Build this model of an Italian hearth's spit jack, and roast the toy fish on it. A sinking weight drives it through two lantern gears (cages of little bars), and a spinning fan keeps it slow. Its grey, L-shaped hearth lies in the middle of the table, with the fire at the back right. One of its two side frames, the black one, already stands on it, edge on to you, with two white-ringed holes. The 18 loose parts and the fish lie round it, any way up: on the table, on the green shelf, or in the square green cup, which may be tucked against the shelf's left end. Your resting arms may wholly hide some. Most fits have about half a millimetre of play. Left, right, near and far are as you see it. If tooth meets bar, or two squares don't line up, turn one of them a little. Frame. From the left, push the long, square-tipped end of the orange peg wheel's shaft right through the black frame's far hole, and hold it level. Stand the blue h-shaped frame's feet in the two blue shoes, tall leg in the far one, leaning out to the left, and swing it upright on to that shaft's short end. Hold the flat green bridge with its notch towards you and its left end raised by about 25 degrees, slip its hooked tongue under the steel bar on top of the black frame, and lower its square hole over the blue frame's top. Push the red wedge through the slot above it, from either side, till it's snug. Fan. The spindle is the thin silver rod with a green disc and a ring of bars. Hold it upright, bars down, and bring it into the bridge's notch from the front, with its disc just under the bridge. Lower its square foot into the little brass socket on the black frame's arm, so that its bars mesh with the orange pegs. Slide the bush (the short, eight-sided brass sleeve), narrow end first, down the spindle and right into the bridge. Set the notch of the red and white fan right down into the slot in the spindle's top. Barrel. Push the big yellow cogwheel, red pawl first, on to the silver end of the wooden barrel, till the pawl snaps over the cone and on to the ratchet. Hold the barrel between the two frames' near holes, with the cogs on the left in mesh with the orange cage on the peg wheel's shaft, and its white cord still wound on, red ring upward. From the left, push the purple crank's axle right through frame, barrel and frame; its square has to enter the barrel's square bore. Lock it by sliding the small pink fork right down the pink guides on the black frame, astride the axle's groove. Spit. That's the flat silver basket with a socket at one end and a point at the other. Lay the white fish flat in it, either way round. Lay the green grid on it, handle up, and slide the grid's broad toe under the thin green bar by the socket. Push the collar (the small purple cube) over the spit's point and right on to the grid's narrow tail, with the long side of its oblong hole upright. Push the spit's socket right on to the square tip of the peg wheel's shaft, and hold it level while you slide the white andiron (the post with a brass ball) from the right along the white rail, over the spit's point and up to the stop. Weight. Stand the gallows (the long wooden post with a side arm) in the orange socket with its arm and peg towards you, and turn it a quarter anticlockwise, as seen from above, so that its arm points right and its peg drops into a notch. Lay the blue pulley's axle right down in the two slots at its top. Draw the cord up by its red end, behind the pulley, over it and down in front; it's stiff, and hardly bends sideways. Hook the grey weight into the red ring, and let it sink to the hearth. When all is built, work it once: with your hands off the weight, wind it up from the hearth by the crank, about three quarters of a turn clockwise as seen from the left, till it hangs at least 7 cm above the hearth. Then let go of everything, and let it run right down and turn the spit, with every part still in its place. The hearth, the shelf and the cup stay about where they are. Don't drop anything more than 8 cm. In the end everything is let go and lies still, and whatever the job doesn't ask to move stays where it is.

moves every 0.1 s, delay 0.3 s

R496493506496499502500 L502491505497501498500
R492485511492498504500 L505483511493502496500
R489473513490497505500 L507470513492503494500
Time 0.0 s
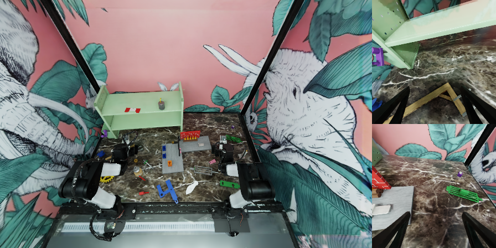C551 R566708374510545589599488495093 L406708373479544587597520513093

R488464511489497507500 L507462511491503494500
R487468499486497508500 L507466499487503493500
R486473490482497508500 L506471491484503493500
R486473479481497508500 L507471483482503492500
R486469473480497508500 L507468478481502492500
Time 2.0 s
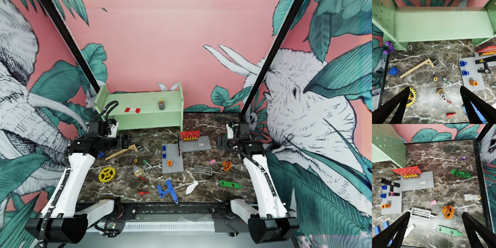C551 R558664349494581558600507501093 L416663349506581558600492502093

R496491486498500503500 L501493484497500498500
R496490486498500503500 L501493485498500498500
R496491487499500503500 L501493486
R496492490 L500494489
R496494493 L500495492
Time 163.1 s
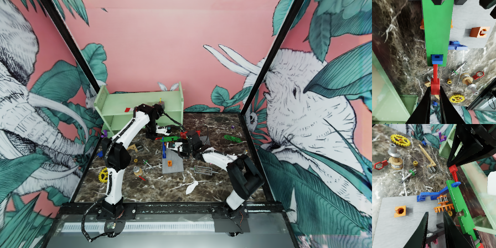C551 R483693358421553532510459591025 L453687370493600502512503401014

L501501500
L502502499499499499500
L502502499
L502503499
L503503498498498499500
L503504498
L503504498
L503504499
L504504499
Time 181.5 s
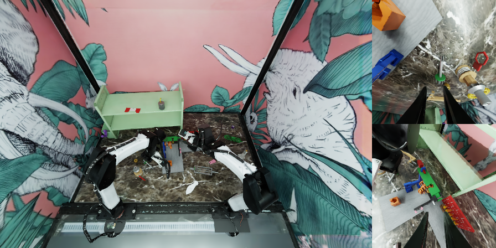C551 R502681365435557550541472587025 L449707344482598504445493417029

L490503492498502501500
L491500493
L492498494
L492497494
L492497493
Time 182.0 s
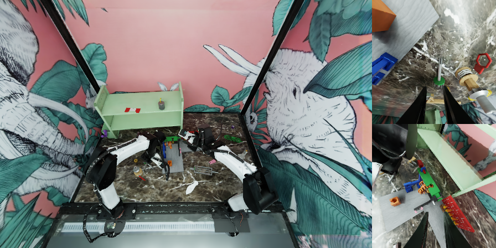C551 R502681365435557550541472587025 L448710343481598503444492417029

L493497494
L495497495
L497498496
L497500496
L498500497
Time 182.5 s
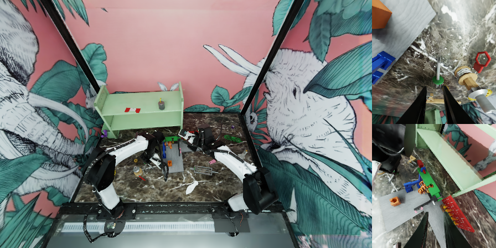C551 R502681365435557550541472587025 L447710343482598504443492418029

L499500498
hold
hold
hold
hold
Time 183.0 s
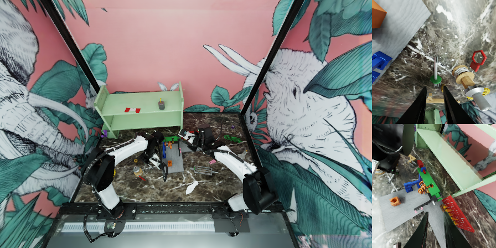C551 R502681365435557550541472587025 L446709342481598502443491418029

L497510500
L495517500501500501500
L494522500
L498518504
L500516508503500499500
L501515509503500499500
L500515507
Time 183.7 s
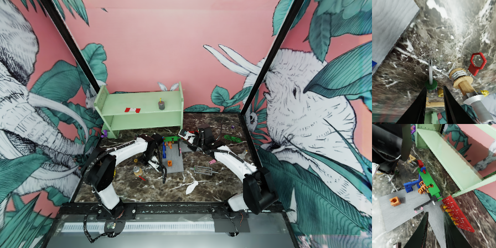C551 R502681365435557550541472587025 L444714339479598500444488418029

L500516506
L500516505
L500516505
L500517504
L500515504
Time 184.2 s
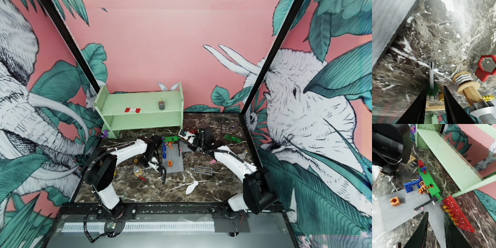C551 R502681365435557550541472587025 L443717340480598502444490418029

L500512504
L501510504
L500509503
L500509502
L500509502
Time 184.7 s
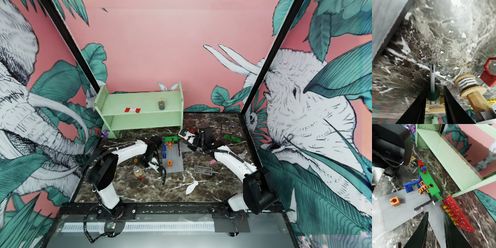C551 R502681365435557550541472587025 L443719341481598503444491418029

L500508502
L500504502
hold
hold
L500500500500500500471
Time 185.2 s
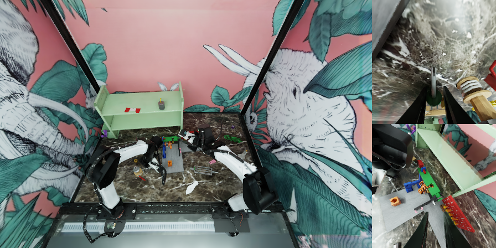C551 R502681365435557549541472587025 L443721341480598502444490418029

L500500499500500500471
L500500499500500500489
L500500499500500500494
L500500499500500500494
L500500499500500500494
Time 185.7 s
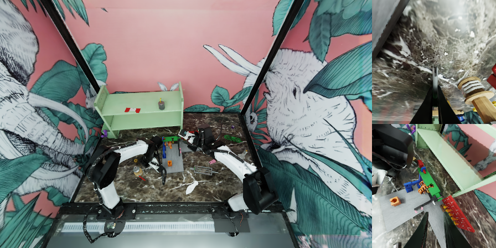C551 R502681365435557549541472587025 L443721342480598503444491418007

L500489499
L500477499
L500467499
L501457501
L501464502
L500475499
L499486496
L499490497
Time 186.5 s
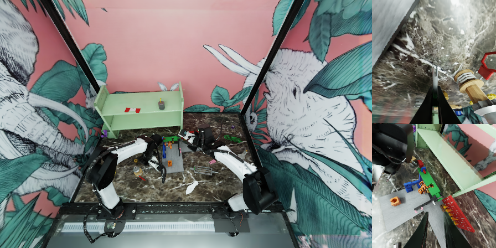C551 R502681365435557549541472587025 L443715342480598503444491418007

L500490500
L501490501
L502490501
L502492502
L501496501
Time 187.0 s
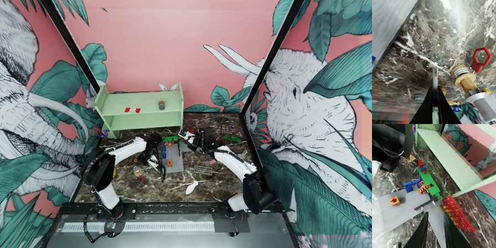C551 R502681365435557549541472587025 L442713341479598501444489418007

hold
hold
hold
R489499490503500506500 L506487497498499495494
R478498479506499512500 L511474494497497490494
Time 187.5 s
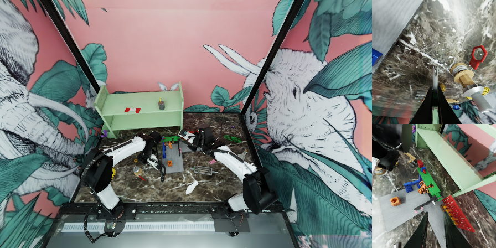C551 R502681365435557549541472587025 L443710342480598503444491418007

R478496481506499512500 L511474494497497490494
R478485481509500516507 L514479490495496486494
R481476482511501521507 L516489486492495483494
R487479486510502518500 L514496487492495486494
R487476481509501519500 L518496489493495483494
R488473479509501522500 L522495490493495481494
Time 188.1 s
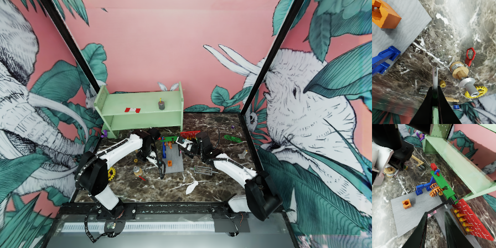C551 R496684355428550548540474588030 L446702341489599502444496417007

R491477481508501519500 L519496492494495483494
R493476477507500520507 L522495492494495481494
R495473476507500522507 L525495492493495479494
R496476479506500519500 L522496494494495482494
R496474476506499521500 L524496494494495480494
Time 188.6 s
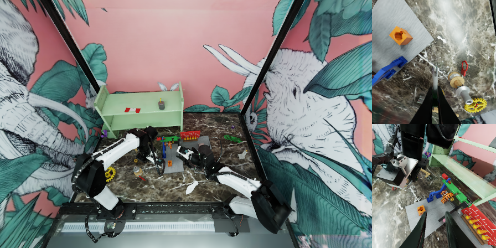C551 R492682342418531547542477588035 L452700338508599494448499415007

R496471474506498523500 L526495493494495478494
R497476479505499520500 L522495495495496481494
R487472487504499520507 L524492496495496479494
R476467494504499520507 L527489496495496476494
R479474497503500516500 L529485495494496473494
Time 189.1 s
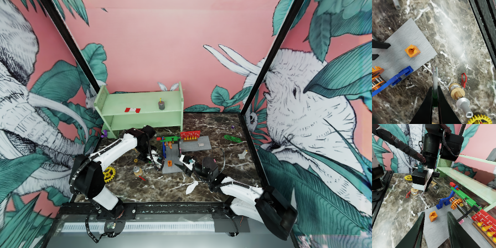C551 R491681329411515543540482590038 L457698335526596489452503412007

R489477503503502513500 L531481495493496471494
R497474508504504511500 L531477496493497470494
R499479508503504509500 L530475495493497469494
R499485508502504506500 L527473495494498470494
R499488508501504505500 L525472495494498472494
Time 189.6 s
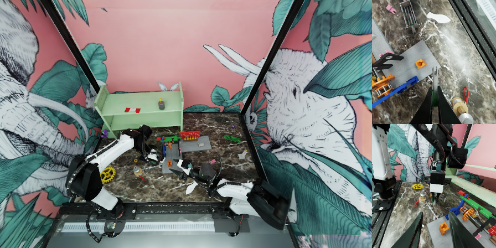C551 R485677324407503537537486592045 L464693334548587485458508410007

R499490507501503504500 L522474497495499475494
R499491505501502503500 L518477497496499478494
R499493503 L514481498496500481494
R499497501 L512482498497500483494
L511483499498500485494
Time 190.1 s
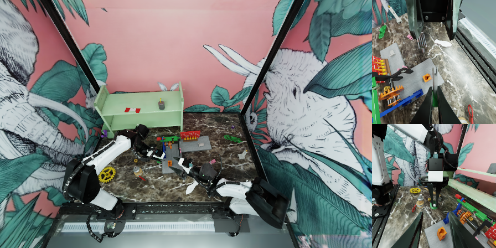C551 R485674326409498540540487590045 L471685332569570483463513408007

L510483499498500485494
L510483499498500486494
L509485499498500486494
L508489499498500488494
L506491500499500490494
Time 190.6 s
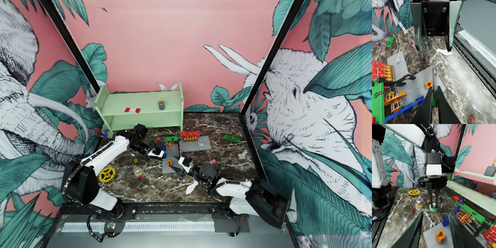C551 R485672326409496541541487590045 L473681332577561481465515408007

L505493500499500492494
L505493500499500492494
L505494500499500493494
L505494500499500493494
L504495501499500494494
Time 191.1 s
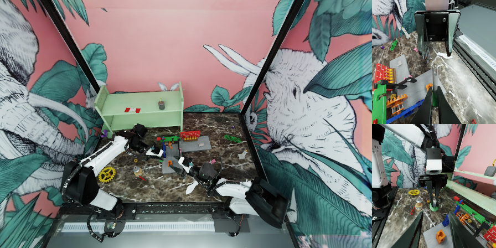C551 R485672326409496541541487590045 L474679332580558481466516407007

L503496501500500495494
L502497500
hold
hold
hold
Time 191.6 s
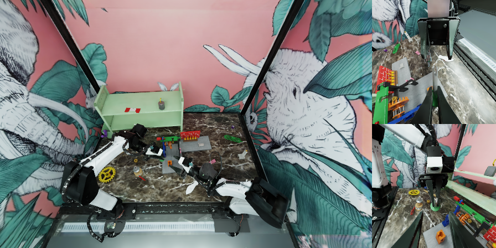C551 R485672326409496541541487590045 L475678332583553481467518407007

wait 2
R494501504
R487502508501500500500
R482501509
R483496507503500502500
R486489505504501504500
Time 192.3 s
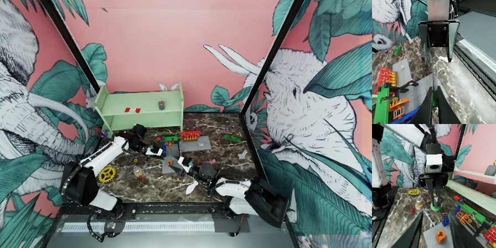C551 R484673327409497541541487590045 L475677332584552481468518407007

R492487504504501505500
R494488503504501504500
R495490503503501503500
R493490503503501503500
R492492503503500503500
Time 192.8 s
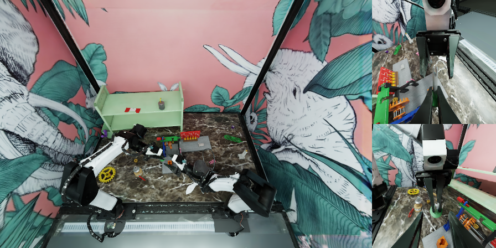C551 R477675330409499541541487590045 L475677332584552481468518407007

R492493503502500502500
R494493502502500502500
R497492500503501503500
R499495499
R500497499
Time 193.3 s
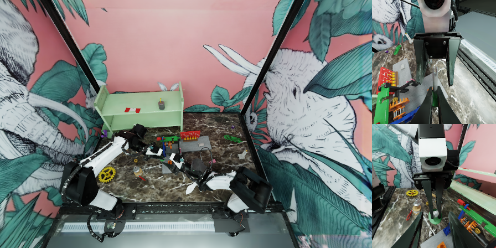C551 R474674332409497541541487590045 L475677332584552481468518407007

R501495499
R501495499
R501496499
R501498499
hold
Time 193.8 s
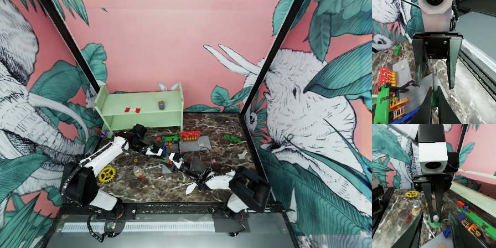C551 R474673332409497542542486590045 L475677332584552481468518407007

R500502499
R500504499
R501504500
R501503500
R501503500
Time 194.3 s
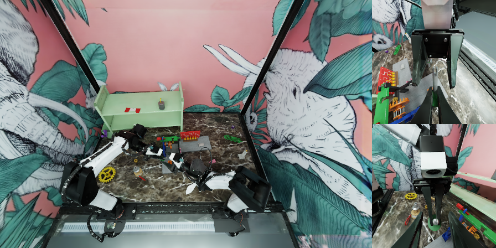C551 R474671332409494542542485589045 L475677332583552481468518407007

R501503500
R501502500
hold
hold
hold
R500501499499499500460
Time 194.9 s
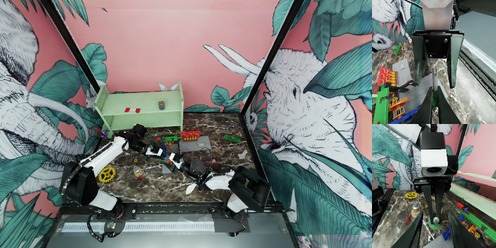C551 R474672332409494542542485590045 L475677332583552481468518407007

R500501499499499499460
R500501499499499499475
R500500500500500500493
R500500500500500500493
R500500500500500500493
L500500500499500500514
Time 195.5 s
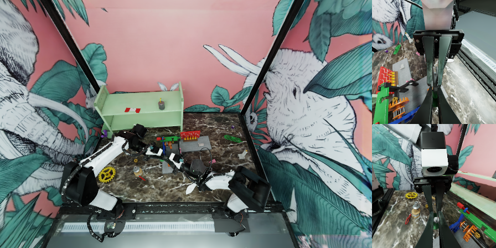C551 R474672332409495542542485590007 L475677332583552481468518407007

L500500500500500500510
L500500500500500500508
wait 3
L494496502
L488492504
L484489505
L484487506
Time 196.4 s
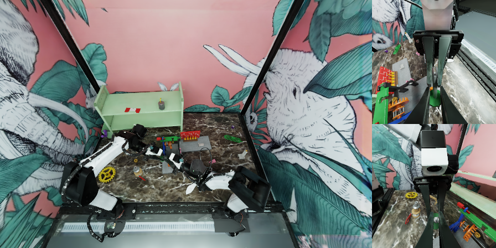C551 R474672332409495542542486590007 L475677331583552481468518407017

L487490504
L492494502
L494496502
L495496502
L493495504
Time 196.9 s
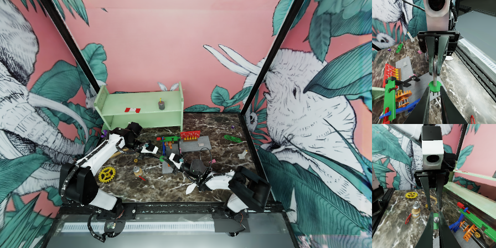C551 R474672332409495542542486590007 L469674333583553483469519407017

L493494504
L493495504
L495496503
L497498503
L499499502
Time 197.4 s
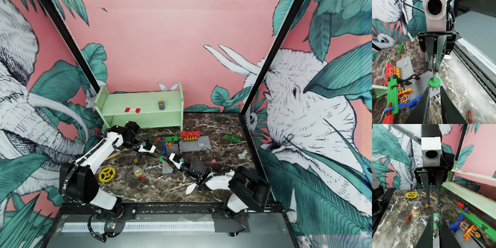C551 R474672332409495542542486590007 L467672333583553482468519407017

L500499503
L500499503
L501499504
L501499503
L501499502
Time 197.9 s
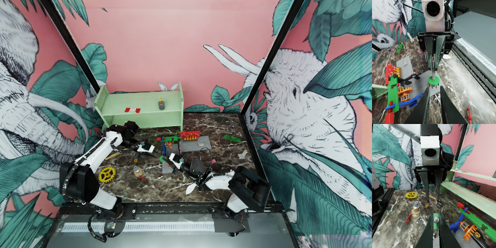C551 R474672332409495542542486590007 L465672333583553482467519407017

hold
L501498500
L501498500
hold
hold
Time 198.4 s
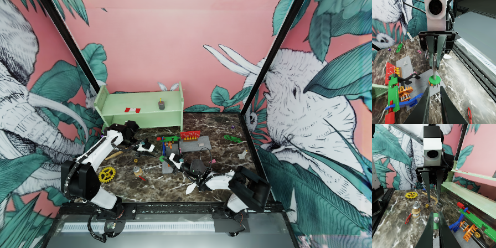C551 R474672332409495542542486590007 L465672334583553481467518407017

hold
hold
hold
L495512509502497504500
L490524518504494507500
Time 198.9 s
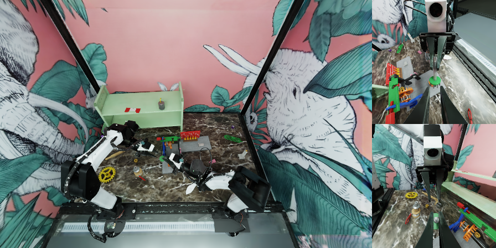C551 R474672332409495542542485590007 L466671334583552481468518407017

L487532523505492510500
L484541527505489513500
L482543530506488515500
L482539529507488514500
R498504512495504496493 L480538532508486514500
R497508524490508493493 L478539534509485514500
R496509527489509493493 L480534531508486513500
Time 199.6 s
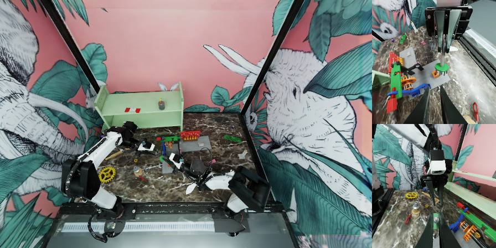C551 R474672332409495542542485590007 L461682342580560493476520405017

R497509533486512491493 L486523523507490510500
R498513534483514489493 L491514516505494507500
R501516535481516487493 L494510510503496505500
R505517534480517486493 L495509507502497505500
R511519531480519485493 L495509505501497505500
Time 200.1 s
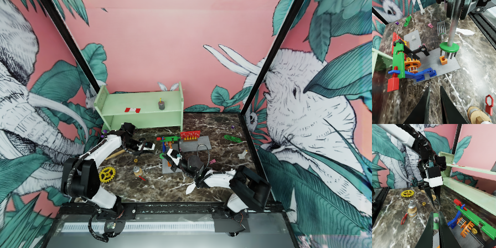C551 R472674338412504548547490588007 L456690349574567505485524404017

R514518529480519484493 L495509504501497505500
R520516529480520483493 L496508503501498504500
R524514530481520483493 L497505501
R521512521486515487493 L499502501
R519514518489511490493
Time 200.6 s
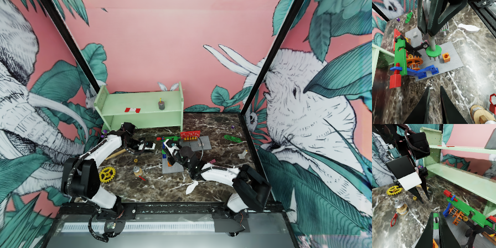C551 R473678349425527560562499578007 L455691351572569508487525404017

R516517516491508492493
R513512519493506493493
R509507519495505495493
R507505515496504496493
R505504512496503497493
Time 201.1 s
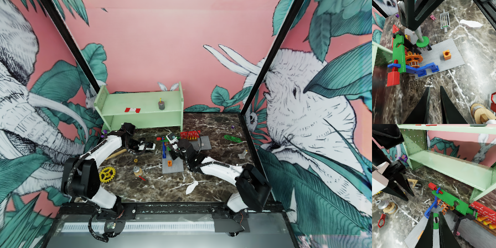C551 R479681357439544566573500568007 L454693352570570509487525404017

R504504511496502497493
R504503511497502497493
R503503511497502497493
R502503509497501497493
R501502506497501498493
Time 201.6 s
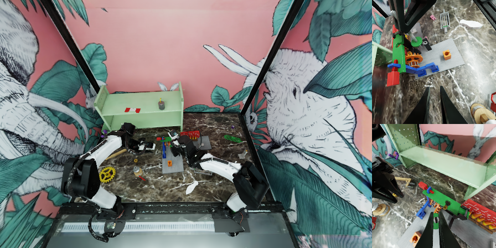C551 R482683362443548567576499565007 L454693352570570509487525404017

R500501504
R499500503
R499500503
R499499503
R500500502
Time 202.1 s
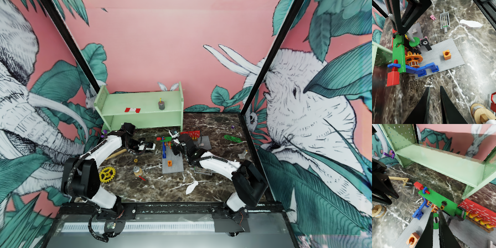C551 R483684364445549567577499563007 L454693352570570509487525404017

hold
R500502500
hold
hold
hold
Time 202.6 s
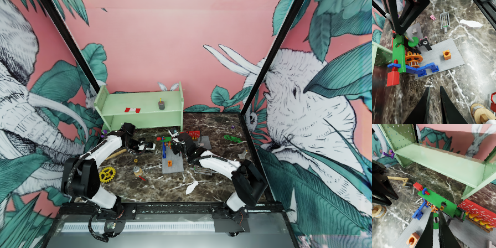C551 R483683365446551567577499563007 L454693352570570509487525404017

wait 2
R499499500501506500493
R499499501501512500493
R500499502501518500493
R501500502501521500493
R505501504501524499493
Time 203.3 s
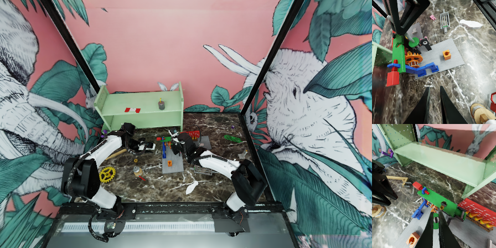C551 R483684365447551568579500562007 L454693351570570509487525404017

R509502506501526499493
R510502506501527499493
R511502505500527499493
R512502504500527498493
R513503503501527498493
